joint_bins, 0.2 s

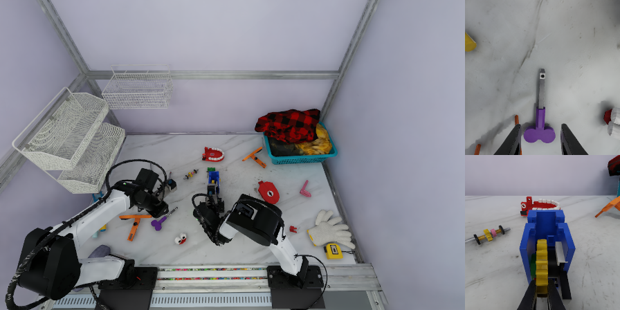R joints 62 123 48 50 56 22, 328 11 55, 97 3 -26, 4 -100 0, 11. L joints -16 75 47 -48 7 22, 240 213 85, 18 -17 -97, -63 -78 2, 38. Camera -105 -70 883, 62 -1 -79, -1 -100 1

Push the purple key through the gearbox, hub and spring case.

128 128 128 128 128 128 0 128 133 127 132 128 129 106
